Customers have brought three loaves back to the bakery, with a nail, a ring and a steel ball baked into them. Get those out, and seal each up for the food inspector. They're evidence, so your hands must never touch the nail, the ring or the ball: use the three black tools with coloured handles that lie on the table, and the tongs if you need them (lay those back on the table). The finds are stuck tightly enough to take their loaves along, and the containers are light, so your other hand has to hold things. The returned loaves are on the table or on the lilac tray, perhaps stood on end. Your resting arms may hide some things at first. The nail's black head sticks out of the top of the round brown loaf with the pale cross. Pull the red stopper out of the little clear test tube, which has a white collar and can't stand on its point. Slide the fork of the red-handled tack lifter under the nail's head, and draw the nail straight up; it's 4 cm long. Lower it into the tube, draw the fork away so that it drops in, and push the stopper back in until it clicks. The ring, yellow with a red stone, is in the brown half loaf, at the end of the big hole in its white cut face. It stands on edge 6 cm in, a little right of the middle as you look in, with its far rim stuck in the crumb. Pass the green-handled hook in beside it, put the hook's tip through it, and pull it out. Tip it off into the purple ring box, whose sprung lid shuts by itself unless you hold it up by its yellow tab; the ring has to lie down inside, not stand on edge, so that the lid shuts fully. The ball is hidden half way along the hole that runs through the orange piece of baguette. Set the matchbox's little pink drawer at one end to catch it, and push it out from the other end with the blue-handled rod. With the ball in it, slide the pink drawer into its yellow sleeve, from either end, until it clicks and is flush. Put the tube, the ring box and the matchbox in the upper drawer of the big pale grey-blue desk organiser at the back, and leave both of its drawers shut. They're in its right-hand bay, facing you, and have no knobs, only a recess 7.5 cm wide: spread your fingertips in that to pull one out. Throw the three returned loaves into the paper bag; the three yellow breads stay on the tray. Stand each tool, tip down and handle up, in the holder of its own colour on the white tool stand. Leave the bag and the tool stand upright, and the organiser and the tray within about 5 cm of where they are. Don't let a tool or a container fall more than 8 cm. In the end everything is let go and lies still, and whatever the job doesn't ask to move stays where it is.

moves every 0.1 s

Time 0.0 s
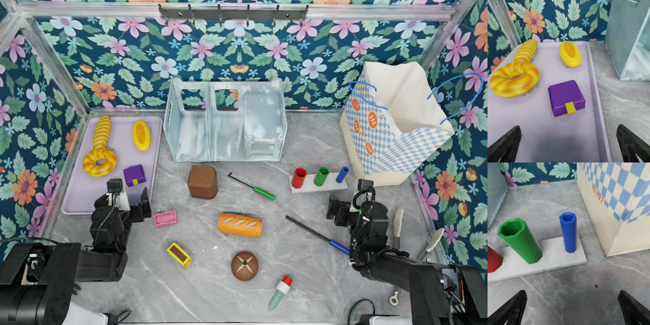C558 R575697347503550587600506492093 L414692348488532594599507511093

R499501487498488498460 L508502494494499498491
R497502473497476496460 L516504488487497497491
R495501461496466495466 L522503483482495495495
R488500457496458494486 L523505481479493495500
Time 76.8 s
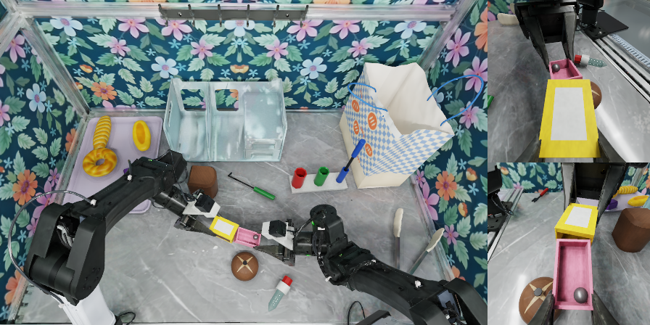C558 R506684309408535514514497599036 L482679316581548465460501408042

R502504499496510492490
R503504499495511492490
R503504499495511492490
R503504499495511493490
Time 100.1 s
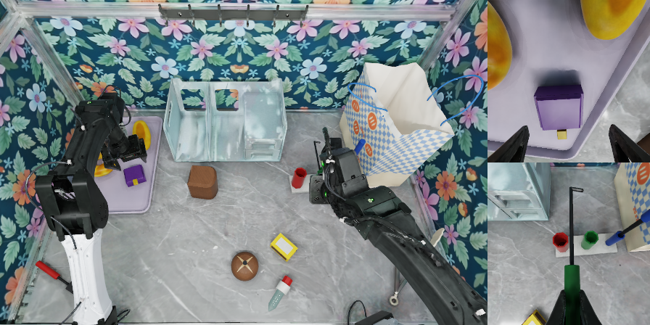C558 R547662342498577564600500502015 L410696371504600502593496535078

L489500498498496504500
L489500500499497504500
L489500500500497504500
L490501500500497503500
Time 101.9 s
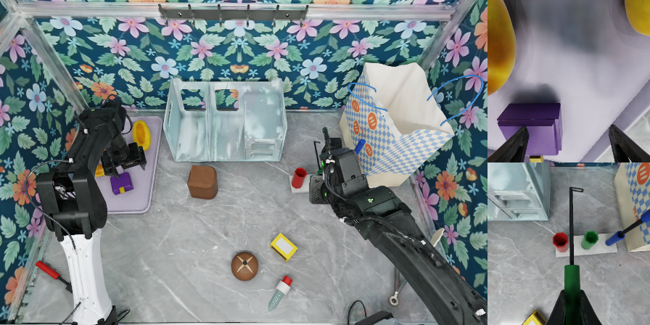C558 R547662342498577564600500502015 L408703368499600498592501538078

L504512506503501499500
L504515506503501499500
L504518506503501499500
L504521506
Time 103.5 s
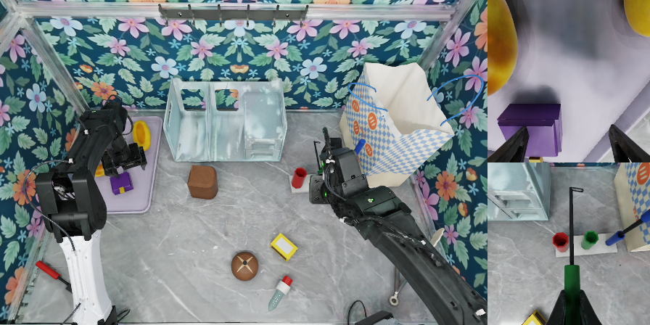C558 R547662342498577564600500502015 L407703369498600500592502539078

L491482494
L487481491
L486482490
L489481491502502498500
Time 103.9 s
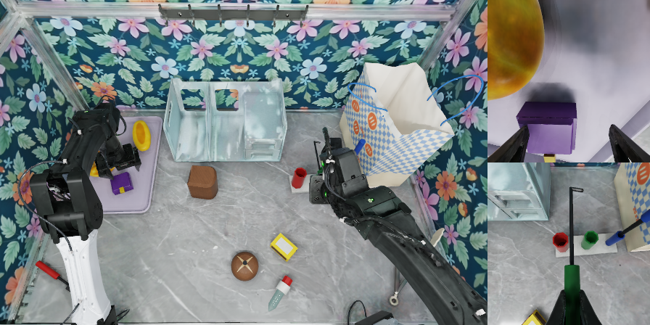C558 R547662342498577564600500502015 L403703366498600497591503541078

L493480492503503498500
L495478493503503498500
L497478494504503498500
L497479494504503498500
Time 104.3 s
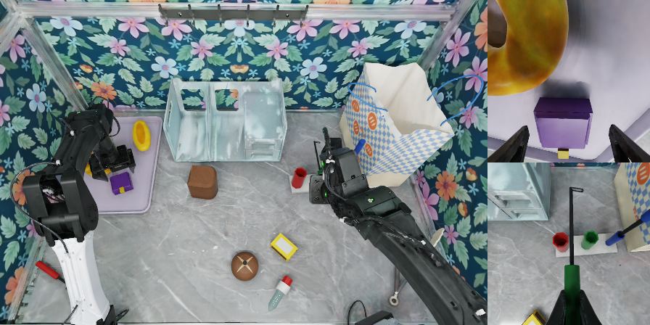C558 R547662342498577564600500502015 L400701364498600497591503541078

L497481494503503497500
L498481497504503498500
L501483498504502498500
L503483499504502498500
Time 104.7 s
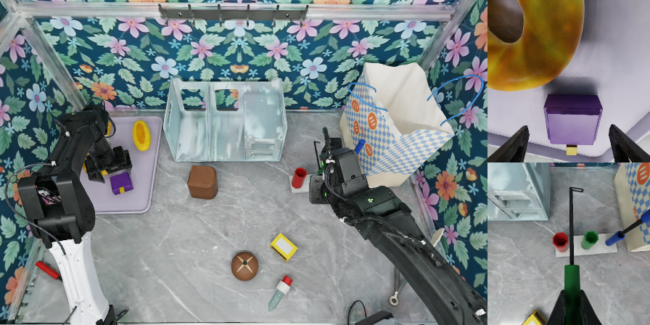C558 R547662342498577564600500502015 L398701363498600496591503541078

L504483500504502498500
L504483501504503498500
L504483501504503498500
L504484501504502498500
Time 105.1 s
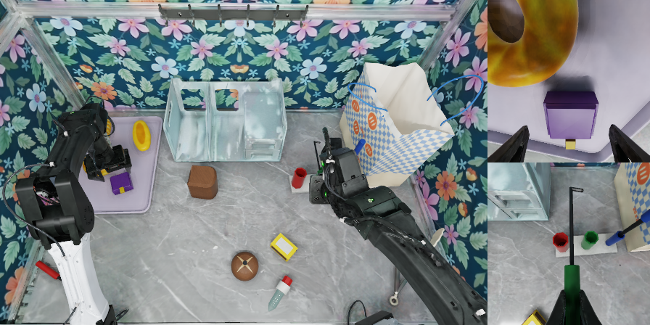C558 R547662342498577564600500502015 L399698363499600499592501540078

L503490500
L502497498
L501503498
L500504498
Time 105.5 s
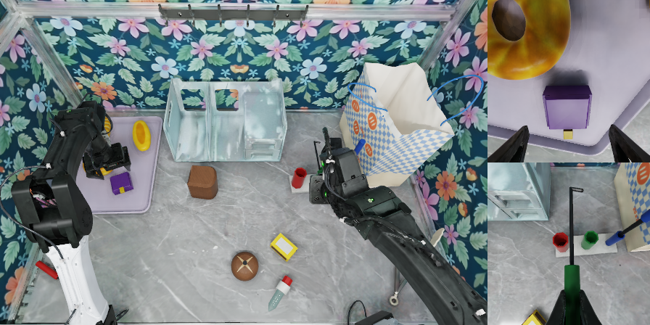C558 R547662342498577564600500502015 L399695363500600501592499539078

L499503500
L499503500
L499503500
L499503500
L499503500
L499503500
L500503500
L500503500
L500502500
L500502500
L500502500
L500502500
L500502500
L500502500
L500502500
L500511500
L500519499
L500519499
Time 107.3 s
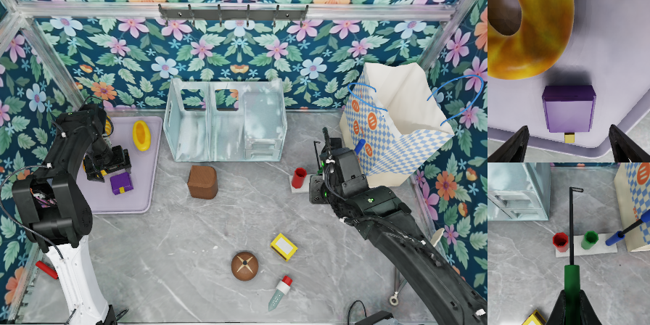C558 R547662342498577564600500502015 L400699361501600498592500539078

L500518502
L499515506
L499514506
L499511505
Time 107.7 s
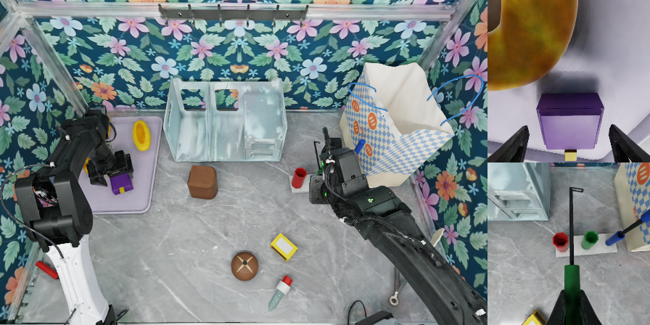C558 R547662342498577564600500502015 L400704361501600498592500539078

L500509505
L500509504
L500509504
L500511503
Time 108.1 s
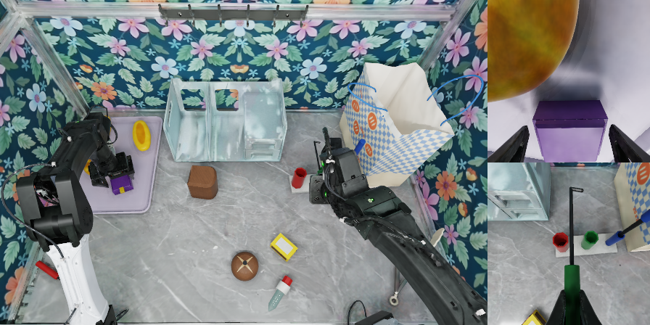C558 R547662342498577564600500502015 L399706361501600499592500539078

L500511503
L500508503
L500505503
L500502504
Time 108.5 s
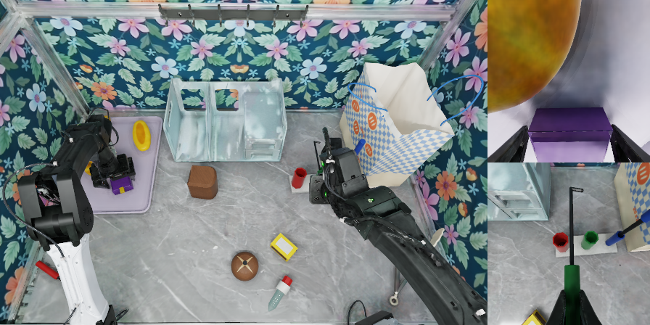C558 R547662342498577564600500502015 L399708362501600499592499539078

L500501503
L500501502
L500501502
L500501502
